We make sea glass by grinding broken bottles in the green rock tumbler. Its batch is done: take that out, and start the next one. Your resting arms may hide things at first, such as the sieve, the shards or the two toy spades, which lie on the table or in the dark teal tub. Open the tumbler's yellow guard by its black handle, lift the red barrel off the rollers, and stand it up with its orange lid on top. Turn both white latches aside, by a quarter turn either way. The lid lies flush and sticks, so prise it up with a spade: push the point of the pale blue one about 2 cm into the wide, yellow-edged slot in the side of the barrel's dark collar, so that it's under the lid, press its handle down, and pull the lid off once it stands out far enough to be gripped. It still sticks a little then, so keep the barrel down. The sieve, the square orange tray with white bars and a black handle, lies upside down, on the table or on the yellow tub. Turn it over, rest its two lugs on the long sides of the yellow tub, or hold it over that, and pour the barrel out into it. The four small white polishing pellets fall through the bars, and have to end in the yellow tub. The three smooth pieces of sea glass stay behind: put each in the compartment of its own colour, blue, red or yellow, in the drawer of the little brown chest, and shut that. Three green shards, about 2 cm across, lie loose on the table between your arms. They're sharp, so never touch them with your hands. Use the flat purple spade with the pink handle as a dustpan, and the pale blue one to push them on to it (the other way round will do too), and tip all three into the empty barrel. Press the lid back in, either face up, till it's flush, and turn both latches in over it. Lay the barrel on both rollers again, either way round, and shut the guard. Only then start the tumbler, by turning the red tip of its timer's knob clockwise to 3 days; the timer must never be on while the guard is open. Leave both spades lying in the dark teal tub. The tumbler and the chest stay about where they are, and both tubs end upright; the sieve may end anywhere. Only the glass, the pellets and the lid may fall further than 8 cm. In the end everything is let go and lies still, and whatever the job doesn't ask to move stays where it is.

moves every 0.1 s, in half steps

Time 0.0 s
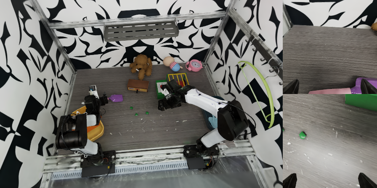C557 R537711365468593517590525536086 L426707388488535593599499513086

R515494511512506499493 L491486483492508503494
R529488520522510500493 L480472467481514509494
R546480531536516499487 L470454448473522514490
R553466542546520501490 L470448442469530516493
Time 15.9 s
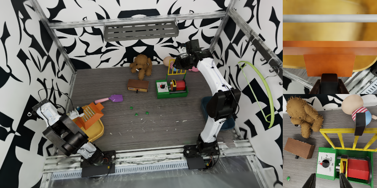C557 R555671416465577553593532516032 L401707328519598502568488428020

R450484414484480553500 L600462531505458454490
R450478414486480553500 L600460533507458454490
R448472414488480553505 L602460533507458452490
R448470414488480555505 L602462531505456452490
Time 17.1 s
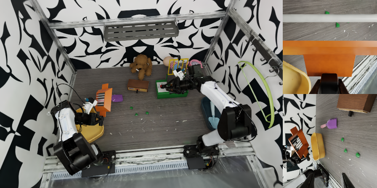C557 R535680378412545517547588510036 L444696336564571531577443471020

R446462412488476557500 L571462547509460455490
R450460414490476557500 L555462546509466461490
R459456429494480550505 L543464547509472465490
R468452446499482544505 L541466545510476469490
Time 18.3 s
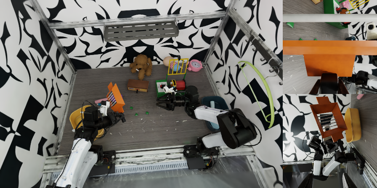C557 R522680356400502498502600495041 L474694340574543552553415496020

R499470492509494509500 L560416584523438452490
R501478492510496507500 L556406588526434446490
R501486492508496505500 L554398588526432442490
R501490492506496502500 L552394584528430440490
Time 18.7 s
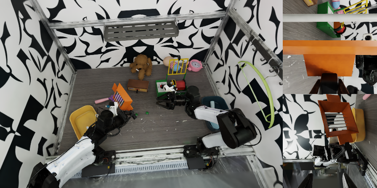C557 R521678356400499497499600498041 L488693344569535564541409506020

R501496492 L527394572530442448490
R500498494 L520392564530446448490
R500498496 L514392557530450448490
L527402544527458452490
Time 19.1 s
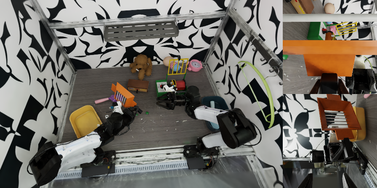C557 R521677355400499496499600498041 L495691350558525577529405509020

L523406538525464456490
L515396537525468456490
L514392533525470456490
L516402527523476460490
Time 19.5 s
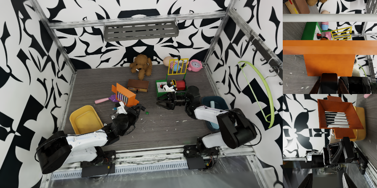C557 R521677355400499496499600498041 L499688353552518584520402508020

L514414523521478463490
L513422521518480467490
L515422519516482467490
L517424519516482469490
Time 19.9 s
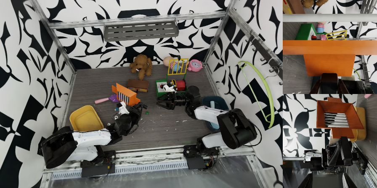C557 R521677355400499496499600499041 L501686354548513587514401507020

L511430517516484471490
L505436512516488475490
L499440510514490477490
L501442508514492479490
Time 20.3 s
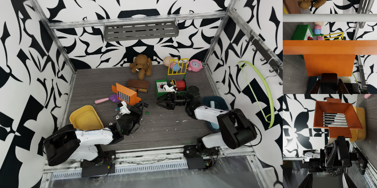C557 R521677355400499496499600499041 L502684355546510588511401506020

L501444508514492479490
L501446508513492481490
L504450506511494483490
L502462504509496487490
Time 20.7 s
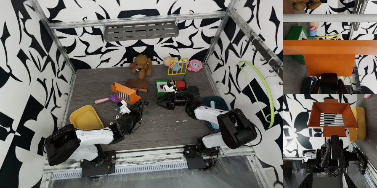C557 R521677355400499496499600499041 L502680356544505590505400503020

L502474502507498490490
L500488502
hold
hold
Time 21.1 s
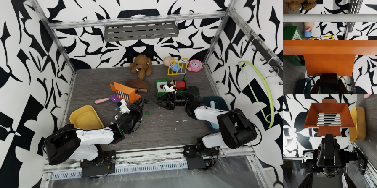C557 R521677355400499496499600499041 L502677356543501590501400500020

hold
L502504500
L502504500
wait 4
R476502502
R456502505500498500500
R445502510
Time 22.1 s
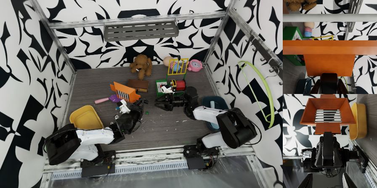C557 R518678353400499492500600498041 L502677356543501590502400500020

R450498521
R458490525506506502500
R464488524506506504500
R474490522506506504500
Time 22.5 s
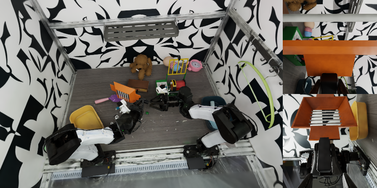C557 R511679353400500492500600497041 L502677356543501590502400500020

R478488521506506504500
R481486519506504504500
R477486516506504504500
R475486516504504502500
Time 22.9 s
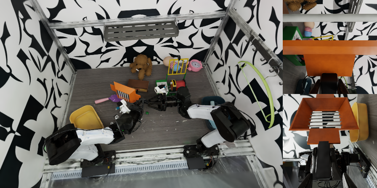C557 R509679353400500492500600497041 L502677356543501590502400500020

R475486516504504502500
R481488519504504502500
R487492519
R491496517
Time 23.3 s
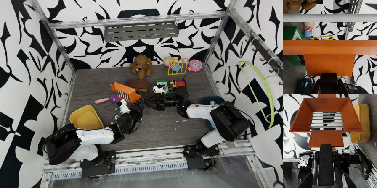C557 R507678353400499493499600498041 L502677356543501590502400500020

R491494515
R491494515
R493494516
R495496514
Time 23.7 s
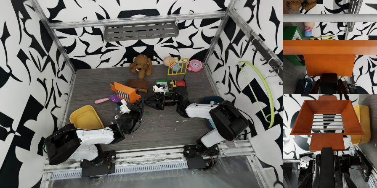C557 R506678355400499493499600499041 L502677356543501590502400500020

R497498508502502502460
R498500504500500502460
R500498502502500502481
R500498502500500500482
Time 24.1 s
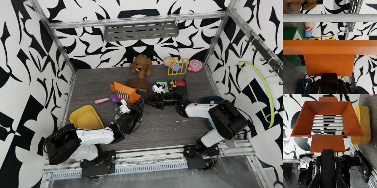C557 R506678355400499493499600499020 L502678356543501590502400500020

R500498502500500500482
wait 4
L500498498500500500526
L500500498500500500526
L500500500500500500522
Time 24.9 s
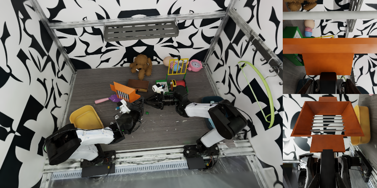C557 R506678356400499493499600498020 L502678356543501590502400500044

R502496498
R502496498
R502494498
R502496498
R502496498
R502496498
R500496498 L486500473
R500496498 L474500446
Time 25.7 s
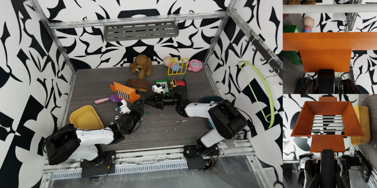C557 R506679356400499493499600498020 L503676354545500589501400499045

R485502517514496503490 L457504425
R469510538526490502490 L443518424496494504500
R452520557538484503490 L455530455493490510500
R444528558546478503490 L469538484493488514500
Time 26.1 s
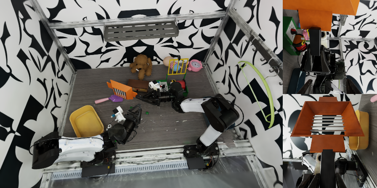C557 R500680363401499490498600508020 L498672342547496588495400498045

R462522531536482503490 L480542505493488516500
R463524519540480503490 L485540507493492516500
R457526513542478501490 L488536505495494514500
R443536518548476501490 L490534503495496512500
